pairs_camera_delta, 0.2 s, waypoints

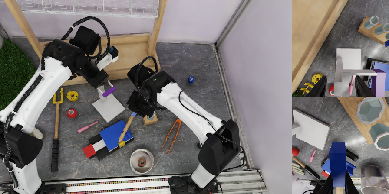R -44 60 779, -37 43 82, 85 51 12, 17. L -173 -74 745, 18 18 97, 67 70 -26, 44. Camera 865, 11 -43 -90

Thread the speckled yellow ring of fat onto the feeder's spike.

R: position x=+0 y=+0 z=+0 grip=-17 | L: position x=-1 y=+5 z=+0 rotation rx=+1.2 ry=+0.4 rz=+0.5 grip=+1
